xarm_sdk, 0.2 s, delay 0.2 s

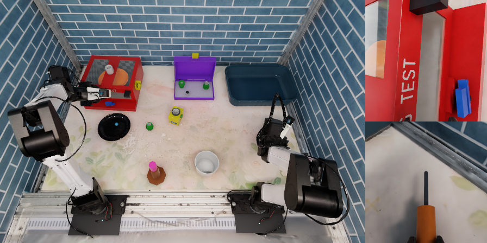R 281 -440 48, 54 -60 -59, -73 -68 3, 15. L 458 353 113, 54 -46 -70, -80 -2 -60, 31. Camera -118 -8 833, 51 -1 -86, -1 -100 1
right.set_servo_cartesian([281.2, -439.9, 47.9, 176.9, -54.0, -44.3])
right.set_gripper_position(141)
left.set_servo_cartesian([457.5, 352.8, 112.5, -139.6, -22.4, -106.3])
left.set_gripper_position(282)

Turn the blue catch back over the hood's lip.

right.set_servo_cartesian([290.9, -392.8, 60.4, 179.5, -56.3, -23.7])
right.set_gripper_position(0)
left.set_servo_cartesian([443.5, 368.9, 87.6, -157.7, -26.0, -94.2])
left.set_gripper_position(277)
